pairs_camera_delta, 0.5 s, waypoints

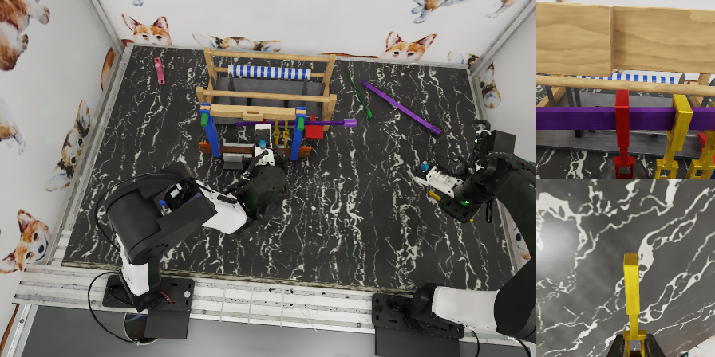R 441 66 772, 15 32 94, 67 -73 14, 13. L -6 -101 776, 1 -88 48, 100 -1 -4, 13. Camera 801, 1 -40 -92

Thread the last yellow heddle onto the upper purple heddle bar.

R: position x=-11 y=-92 z=+8 rotation rx=+12.5 ry=+9.1 rz=-3.7 grip=-13 | L: position x=+2 y=+1 z=+1 rotation rx=-0.1 ry=-0.2 rz=+0.2 grip=-13
